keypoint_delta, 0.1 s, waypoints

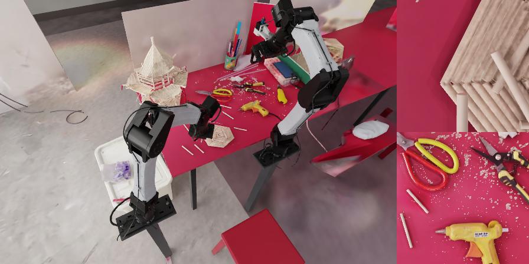R 266 520 815, -24 87 44, 89 1 46, 95. L 17 786 607, 6 94 33, 98 1 -21, 4. Camera 836, 0 78 62, 100 0 0

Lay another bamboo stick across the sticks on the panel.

R500500500 L545491505515498496526498503
